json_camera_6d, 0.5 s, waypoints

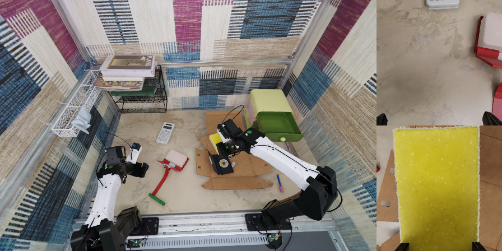R 179 121 802, -11 29 95, 95 -26 19, 54. L -257 204 831, 20 9 98, 95 22 -22, 94. Camera 883, -3 -63 -78
{"right": {"position": [0.179, 0.121, 0.802], "rotation": [-0.299, -0.922, 0.245, 0.948, -0.258, 0.187], "gripper": 0.054}, "left": {"position": [-0.257, 0.204, 0.831], "rotation": [0.233, -0.971, 0.044, 0.951, 0.218, -0.217], "gripper": 0.094}}

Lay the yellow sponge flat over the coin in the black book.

{"right": {"position": [0.219, 0.202, 0.842], "rotation": [-0.150, -0.954, 0.261, 0.988, -0.136, 0.072], "gripper": 0.049}, "left": {"position": [-0.257, 0.204, 0.831], "rotation": [0.233, -0.971, 0.044, 0.951, 0.219, -0.218], "gripper": 0.094}}
